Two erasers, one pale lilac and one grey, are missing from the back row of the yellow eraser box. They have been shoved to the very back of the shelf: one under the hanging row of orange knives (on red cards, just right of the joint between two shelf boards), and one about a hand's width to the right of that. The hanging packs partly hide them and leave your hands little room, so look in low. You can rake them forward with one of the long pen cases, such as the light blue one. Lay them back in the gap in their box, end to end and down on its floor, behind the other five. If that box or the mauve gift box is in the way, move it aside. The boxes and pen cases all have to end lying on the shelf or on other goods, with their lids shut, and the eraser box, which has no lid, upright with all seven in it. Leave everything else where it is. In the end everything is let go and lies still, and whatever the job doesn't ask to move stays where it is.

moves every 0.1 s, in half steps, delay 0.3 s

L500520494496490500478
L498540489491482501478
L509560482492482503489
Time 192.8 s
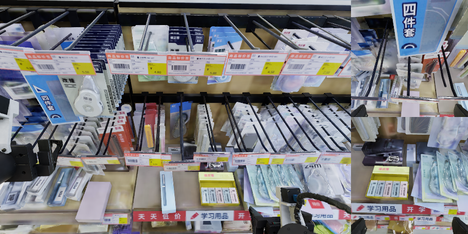C545 R564631298498554584600498504093 L428581311496553585600501504094

L510562480496482505500
L506550485500482504500
L500548489507480505500
L495552492511480504500
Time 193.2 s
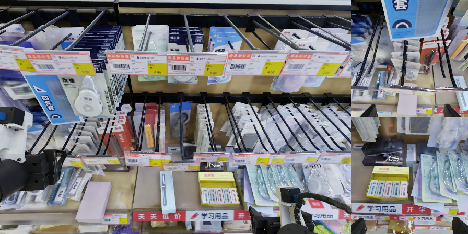C545 R564631298498554584600498504093 L432591308496559581600500505072

L490544494512480502500
L487542499515478499500
L493544508516480498500
L497542507516484498500
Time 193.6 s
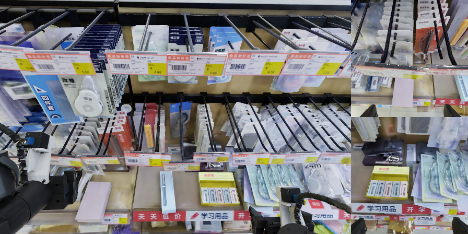C545 R564631298498554584600498504093 L436604304496562578600502504072

L494542510515482495500
L494542515516478491500
L498544516514480491500
L511548515514486491500
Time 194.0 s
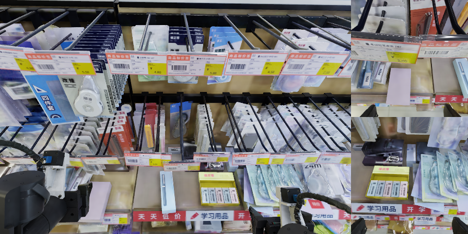C545 R564631298498554584600498504093 L439615303497562579600502503072

L511548517514484491500
L511546515514486491500
L519542518517484489500
L529538520520486488500
